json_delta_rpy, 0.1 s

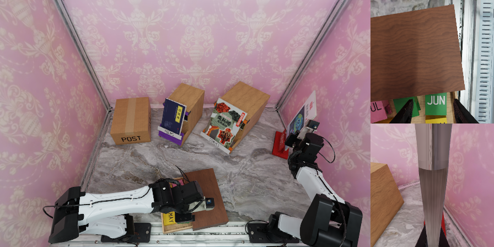R 374 -463 219, 88 -41 -26, -43 -90 -3, 7. L 63 36 110, 5 -38 -92, -100 -5 -3, 53. Camera -122 61 885, 63 0 -77, 0 -100 0

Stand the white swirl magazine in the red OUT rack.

{"right": {"grip": 0.00}, "left": {"grip": 0.59}}
